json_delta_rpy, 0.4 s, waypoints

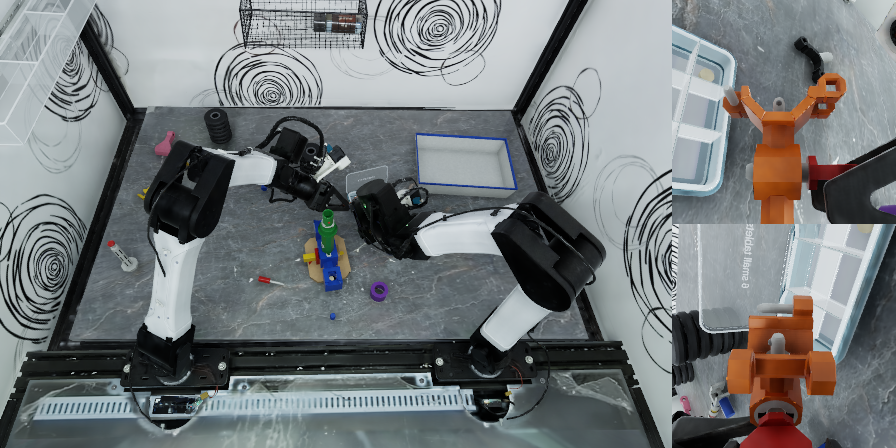R 332 -68 89, 74 27 -62, -53 -33 -78, 40. L 352 -34 73, -15 -87 -47, -76 -21 61, 13. Camera -196 20 860, 53 -4 -85, -3 -100 3

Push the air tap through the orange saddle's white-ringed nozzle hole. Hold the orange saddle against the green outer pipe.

{"right": {"position": {"x": 3.7, "y": -9.6, "z": 2.7}, "rotation": {"roll": -1.2, "pitch": -1.2, "yaw": -4.2}}, "left": {"position": {"x": 0.2, "y": 0.1, "z": 0.1}, "grip": 0.00}}
